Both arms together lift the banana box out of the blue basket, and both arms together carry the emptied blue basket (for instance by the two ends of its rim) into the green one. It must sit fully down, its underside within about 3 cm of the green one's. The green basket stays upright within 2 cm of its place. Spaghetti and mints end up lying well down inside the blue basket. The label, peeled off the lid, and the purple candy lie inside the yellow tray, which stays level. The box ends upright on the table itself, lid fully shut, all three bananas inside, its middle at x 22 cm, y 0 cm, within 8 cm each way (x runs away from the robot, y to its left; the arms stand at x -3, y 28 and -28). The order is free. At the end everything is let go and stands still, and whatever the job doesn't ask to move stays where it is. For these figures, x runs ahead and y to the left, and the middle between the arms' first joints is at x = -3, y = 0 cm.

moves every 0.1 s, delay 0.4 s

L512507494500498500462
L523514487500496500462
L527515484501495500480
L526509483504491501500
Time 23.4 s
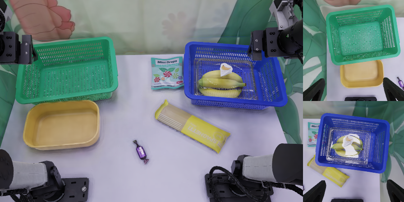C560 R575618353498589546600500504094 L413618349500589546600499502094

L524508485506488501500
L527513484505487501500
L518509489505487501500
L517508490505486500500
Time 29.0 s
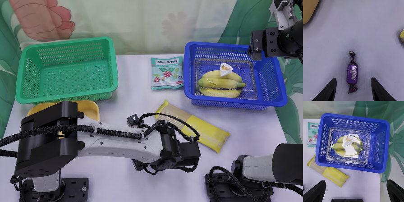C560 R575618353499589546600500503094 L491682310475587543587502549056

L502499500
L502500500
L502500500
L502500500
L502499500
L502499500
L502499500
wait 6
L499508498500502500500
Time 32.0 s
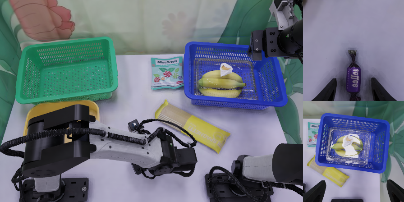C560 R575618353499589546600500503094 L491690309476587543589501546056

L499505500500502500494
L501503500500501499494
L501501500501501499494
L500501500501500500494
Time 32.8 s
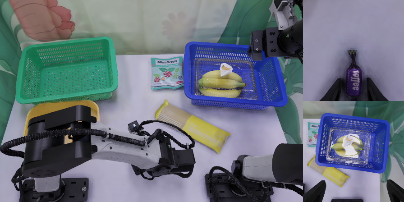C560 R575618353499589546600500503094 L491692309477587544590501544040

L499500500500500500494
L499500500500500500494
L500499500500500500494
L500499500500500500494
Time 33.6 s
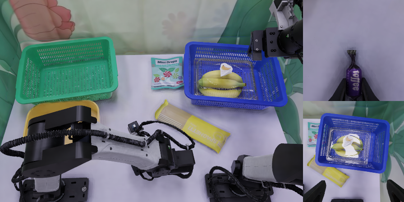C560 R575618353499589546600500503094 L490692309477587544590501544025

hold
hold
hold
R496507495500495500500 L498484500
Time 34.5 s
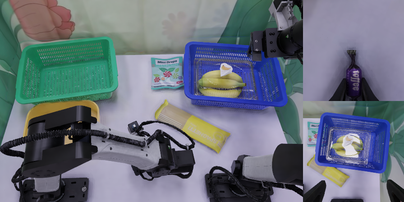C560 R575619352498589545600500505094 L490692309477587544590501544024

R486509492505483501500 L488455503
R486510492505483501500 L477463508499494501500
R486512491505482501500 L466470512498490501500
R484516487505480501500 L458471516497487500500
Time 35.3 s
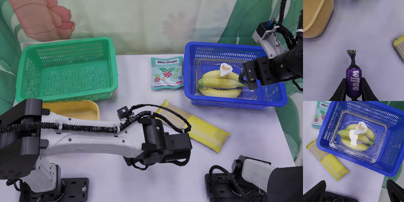C560 R570631343485590542595501530094 L485671312478587543587498549024

R485511489504484502500 L462496509494489499500
R485511489505483502500 L465496508494490498500
R484513489505482502500 L464498509494489498500
R483517486504480503500 L457500512493487498500
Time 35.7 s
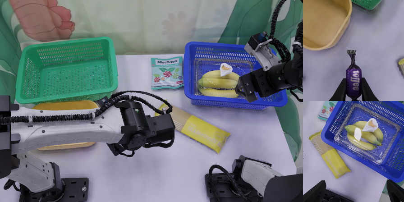C560 R567637339479589540590502543094 L473668318473588540580497560024

R484512489504483503500 L467499508494490497500
R484512488504483503500 L470499508495491496500
R483514487504482503500 L469501509495490496500
R482518484504481503500 L464502513495487495500
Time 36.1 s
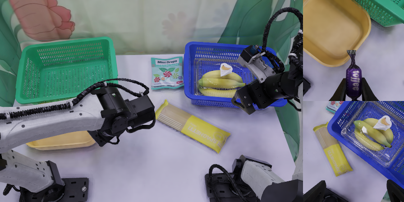C560 R565642335473589538583502556094 L461667323468589533571498571024

R485513487504484503500 L474501510496490494500
R483518488504483503500 L480511509497494493500
R482523487504482503500 L483522509498495493500
R479531485503480504500 L480530512499493493500
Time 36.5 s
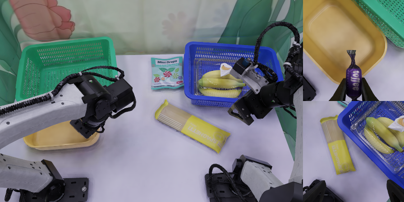C560 R562648331467588534574502567094 L448667327464590525560501580024

R483521489503485504500 L490521512501496493500
R484523495504488503500 L500522511503499493500
R483528499505490503500 L506527509503501493500
R482537498504490504500 L505534506502501494500
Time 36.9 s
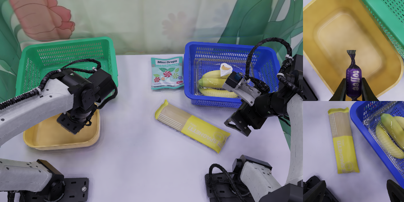C560 R559655327462588529564502577094 L437671328462591517550505586024

R485527500503493504500 L505528507502500494500
R487527505504495503500 L508525509503500494500
R487530508505496503500 L509524510503499493500
R488528505503498504500 L508521508502499494500
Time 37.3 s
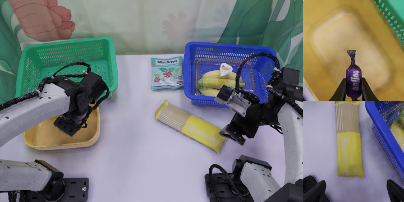C560 R556666324459588525555502583094 L433679329462591516548505587024

R491515505502500504500 L508514507502499494500
R494503506502500503500 L508506507503499494500
R494499503501500504500 L507503506502499494516
R493500499499500504500 L506503504501499495516
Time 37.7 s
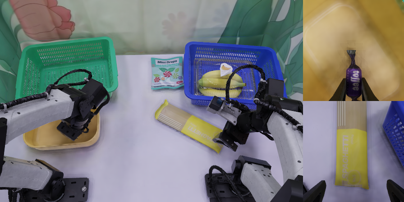C560 R553677324458587525551500586094 L433687329463592516549505587024

R493500497498500504500 L506503503501499495510
R493500496498500504500 L506503502501499496500
R493501496498499504500 L505503502500499496500
R494501496498499503500 L503502501
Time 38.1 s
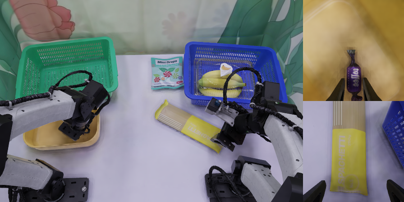C560 R553679326458586528551497586094 L433689330464592517549503587034

R496501496498500503500 L502489500
R498500497 L501477500
L500462500
L500449501
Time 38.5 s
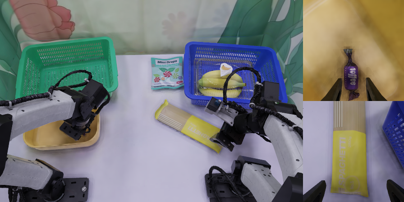C560 R552679326457586527551498586094 L434689331467593517549501587039

L498453498
L495457493498500502500
L493462490496500503500
L494463491497500503500
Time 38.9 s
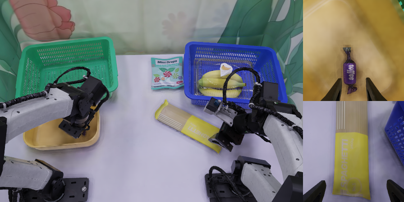C560 R551678326455585527550500586094 L435684332469593518548499588039

L495465493498500502500
L495474493498500502500
L495477493
L496478494
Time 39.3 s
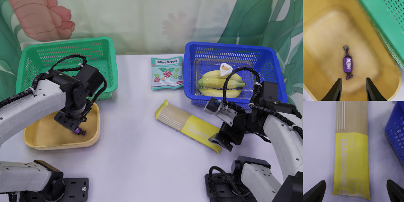C560 R551678326455585527550500586094 L436673333469593519548498588039

L496477495
L497478496
L497479496
L497479496
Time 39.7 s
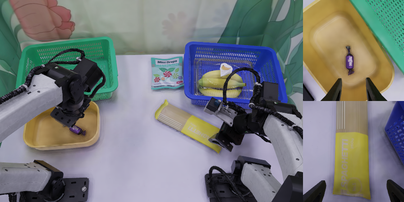C560 R551679325455585527551500586094 L435668332468593518548500588039

L497478496
L497481496
L497485496
L497487496
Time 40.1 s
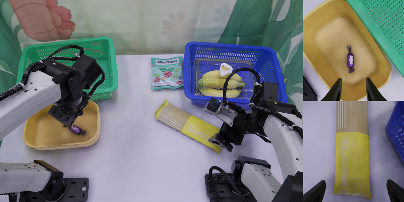C560 R551679325455585526551500586094 L435664332468593517548500588039

L497488496
L497488497
L497488497
L498489498
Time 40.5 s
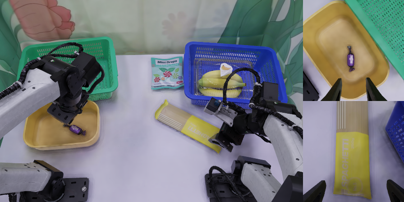C560 R551679325455585526551500586094 L435662332468593517548501588039

L498493498
L498497499
L499500499
hold
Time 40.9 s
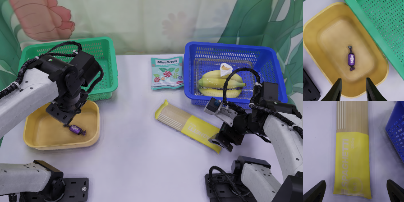C560 R551679325455585526551500586094 L435661332468593517548500588039

hold
hold
R494505501
R489510502
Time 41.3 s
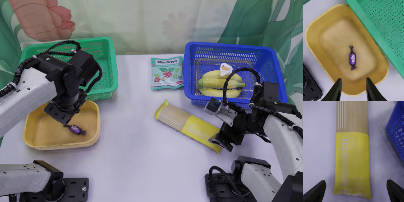C560 R551679325455585526551500586094 L435659331468593517548501588039

R485514504501501499500
R486514510503503498500
R489512516505505498500
R490511521506506498500
R492510523506505498500
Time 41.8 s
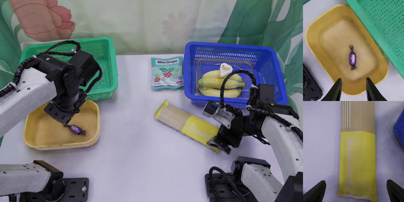C560 R549681323453586522549505587094 L435659331468593517548501588039

R493509523506504498500
R495508522506504499500
R497506516505504499500
R497506512504503499500
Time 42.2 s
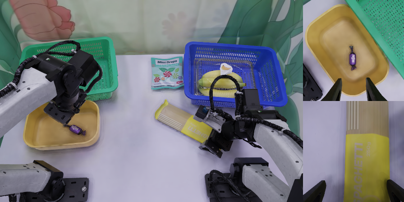C560 R544686322454586521549506587094 L435659331468593517548501588039

R496506510503502499500
R495507510
R495507510
R494506510
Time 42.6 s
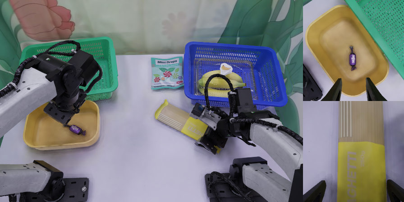C560 R542689326454585525551502586094 L434659331468593517548501588039

R496503510503502499500
R498501509503502499500
R500501507503502499500
R500501506502501499500
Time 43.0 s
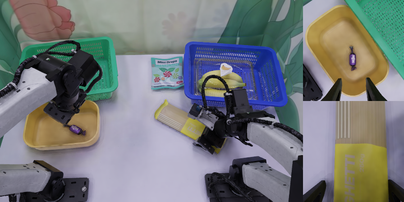C560 R541691327455586524551503586094 L434659331468593517548501588039

R500501506502501499500
R500501506502501499500
R500500506503501499500
R500500504
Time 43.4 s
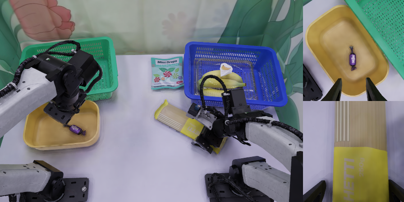C560 R540692328454586524551503586094 L434659331468593517548501588039

R501501502
hold
hold
hold
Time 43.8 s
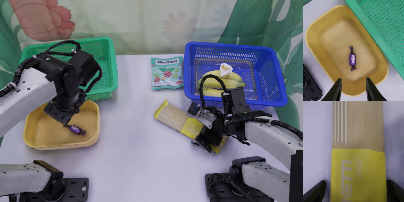C560 R540692329455585525552502585094 L434659331468593517548501588039

R500500500500500499472
R500500500500500499472
R499500499499500500484
R500500499499500500486
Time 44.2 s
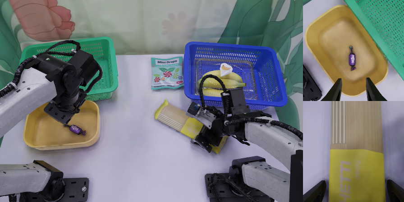C560 R540692329455585527552501585094 L434659331468593517548500588039

R500500499499500500486
R500500499499500500486
hold
hold
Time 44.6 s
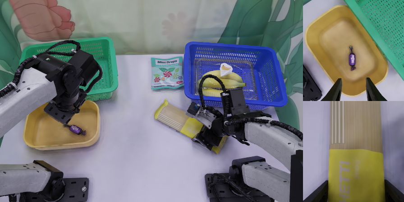C560 R540692329456585527552500585080 L434659331468593517548500588039

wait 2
R493489491500496500490
R486478484500493500490
R478475474500487500490
R474475472501485501490
R474476479503486503490
R472479480503486504490
R469481480504486505490
R470482484505488505490
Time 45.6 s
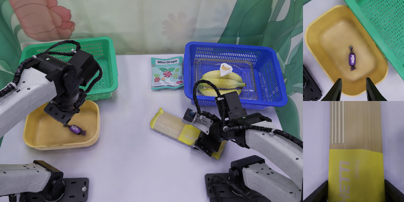C560 R536690321456588519543502590080 L434659331468593517548500588039

R468483484505488506490
R467484483505488506490
R468485485504489507490
R465484485505489508490
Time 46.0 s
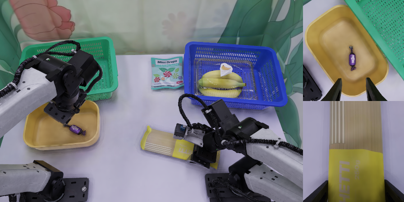C560 R530688310455589508525504597080 L434659331468593517548500588039

R462483485505489509490
R461483485504489510490
R460484487503490511490
R460485489503492510490
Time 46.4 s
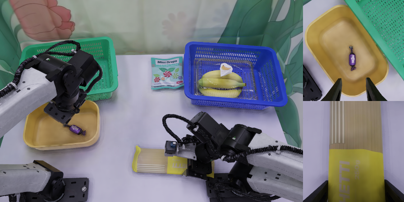C560 R524688299456590500508504600080 L434659331468593517548500588039

R465485493503494510490
R467488494503497511490
R469491496503499510490
R471494495503498510490
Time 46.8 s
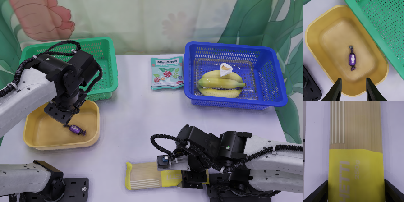C560 R518689291456590494492503600080 L434659331468593517548500588039

R474493498502500510490
R477494500502501510490
R480496500502501508490
R481498499502501508490
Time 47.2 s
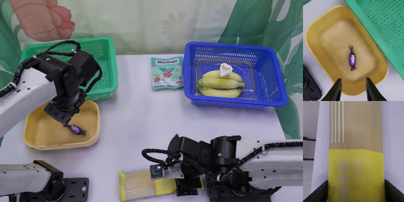C560 R513690287456589491486503599080 L434659331468593517548500588039

R482499499501501507490
R485500498501501507490
R486501498501501506490
R488501498501501505490
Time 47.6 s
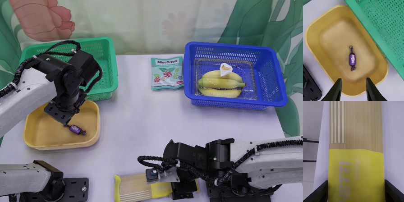C560 R510691285454589492485502599080 L434659331468593517548500588039

R490499499500501504490
R493498500500501504490
R493498501500501504514
R493498501500501504514
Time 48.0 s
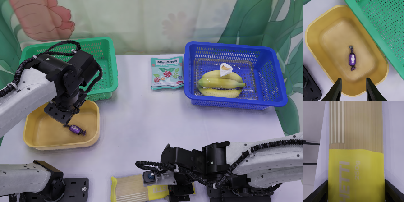C560 R507692284452588492485501599080 L434659331468593517548500588039

R494498501500500504512
R496498501500500503500
R497498500
R498499500
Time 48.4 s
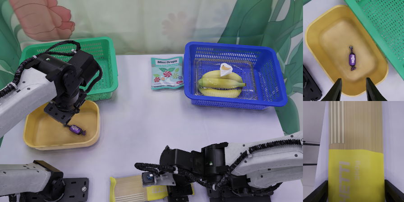C560 R507692284452587493486500599087 L434659331468593517548500588039

R498499500
R498499500
hold
hold
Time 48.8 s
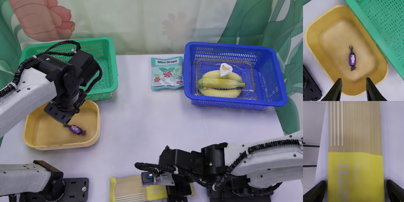C560 R506692284450586493486500599093 L434659331468593517548500588039

hold
hold
hold
hold
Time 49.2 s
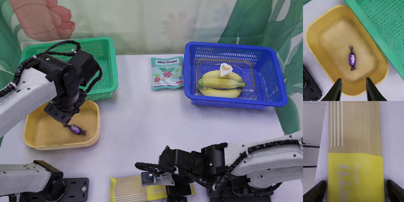C560 R506692284449586493486500599093 L434659331468593517548500588039

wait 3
R501484501
R502469502
R502465501
R504458503499500500500
R512461504499501497500
R517458505498502495500
R516466503498501496500
R523472508496505496500
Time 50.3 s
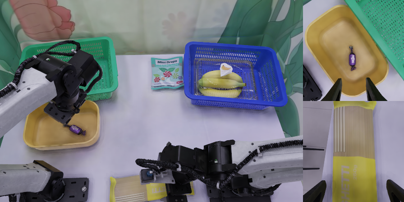C560 R504684284446584493487499599093 L434659331468593517548500588039

R531477513494509495500
R532474517494512496500
R533473519493514498500
R535478519491515499500
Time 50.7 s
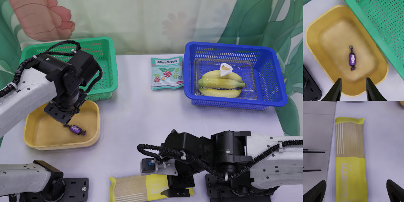C560 R505672287445583495491500600093 L434659331468593517548500588039

R530486512491511498500
R530488510491510499500
R529486510490510500500
R525486509492509501500
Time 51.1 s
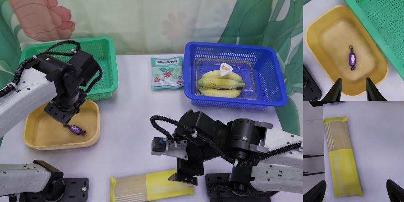C560 R513665296445584500509506599093 L434659331468593517548500588039

R524485509492509502500 L512498504500505500500
R525485509491509502500 L523496507501511499500
R522486508492508502500 L524496508501511498500
R520486507492507502500 L532493514501513497500
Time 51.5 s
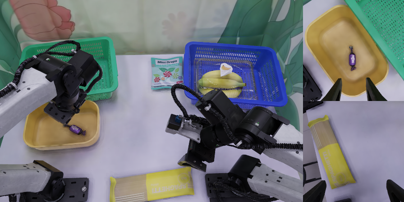C560 R522663305446584506530513594093 L434659331468593517548500588039

R520486506491507503500 L540491518502516496500
R519486507491508503500 L541491518502517496500
R520486509491510503500 L543492517501518495500
R519485509491510503500 L545492517501519495500
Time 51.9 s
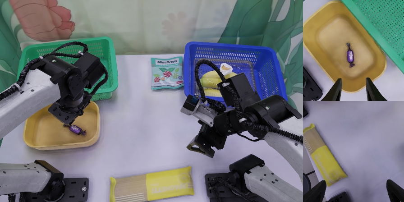C560 R530660313446584510546518587093 L438659331469593520555500584039

R517485508492510503500 L543493516501518495500
R518485510492511504500 L546493516501519495500
R519485510491512504500 L548493517500520495500
R517485509491512504500 L547493517500519495500
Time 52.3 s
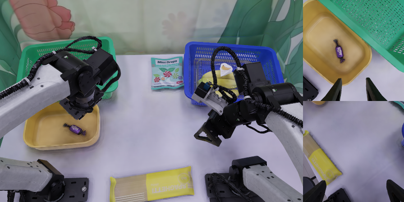C560 R537658320448584513558524578093 L448657336474593526567498574039

R516484511491512504500 L549494518500520494500
R516485511491513505500 L550494518501520493500
R517485511490514505500 L550494518501519493500
R517485511490515505500 L553495519501520493500
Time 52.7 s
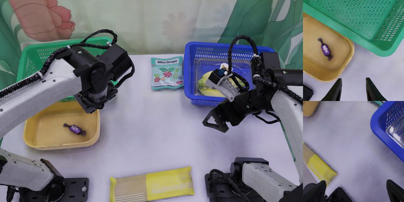C560 R545656328449585516570530565093 L459655340481593531578495562039

R516485511489515505500 L554496521500520493500
R516485511489516505500 L555497521500520492500
R517486511489517505500 L556497522500520492500
R517487510488518505500 L557498522500520491500
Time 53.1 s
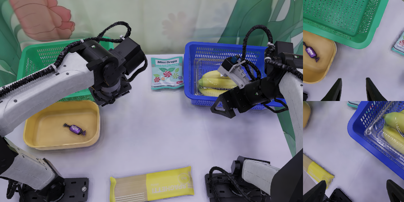C560 R552654335451585519578533553093 L470654344489594533587493548039

R518487511488518505500 L560498523500521491500
R511490504489513504500 L547499517500516492500
R512490504489514504500 L546500518500516492500
R514490506489515504500 L548500519500516491500
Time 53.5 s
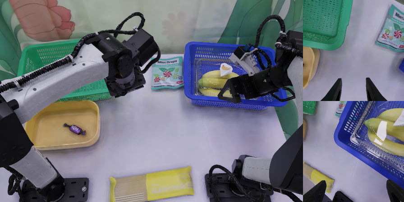C560 R559651343453585522584537539093 L482654350499594534593489534039

R520489511488517504500 L556500525500517490500
R514492505489513503500 L545501519500513491500
R516495507489513503500 L545502519499514491500
R519497510488514503500 L546501521499514491500
